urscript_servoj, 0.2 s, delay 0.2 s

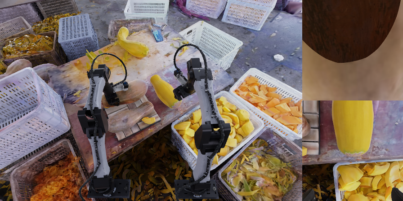R joints 3 114 121 -78 -9 -27, 438 -171 231, 31 17 -93, 52 -85 2, 91. L joints 4 136 137 -86 10 70, 474 228 135, 10 -17 -98, -91 -42 -2, 92. Camera -80 -22 927, 56 3 -83, 1 -100 -3
servoj([0.0532, 1.9828, 2.1100, -1.3644, -0.1538, -0.4754]) # right
rq_move(6) # right
servoj([0.0737, 2.3686, 2.3886, -1.5029, 0.1751, 1.2132]) # left
rq_move(4) # left

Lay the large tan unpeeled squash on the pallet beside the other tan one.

servoj([0.0728, 2.3428, 2.3729, -1.5826, 0.2157, 1.1929]) # left
rq_move(103) # left
